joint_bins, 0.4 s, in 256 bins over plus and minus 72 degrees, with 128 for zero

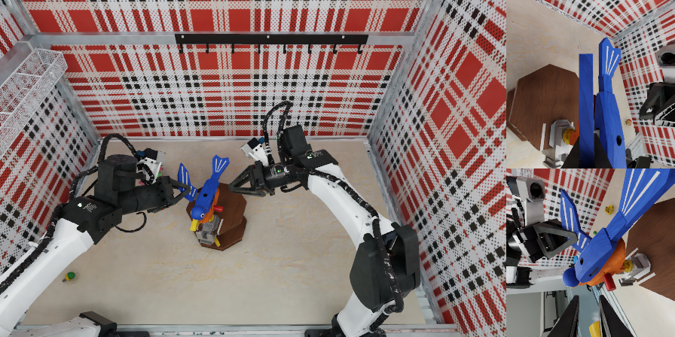R joints 21 96 86 -43 -64 22, 304 -24 280, -8 93 -35, 34 -31 -89, 20. L joints -23 68 62 -27 24 -40, 309 103 268, 55 -67 -50, -18 -68 71, 7. Camera -124 -61 876, 64 -1 -77, -1 -100 1

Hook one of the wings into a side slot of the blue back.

128 128 128 128 128 128 56 124 129 128 129 124 125 0
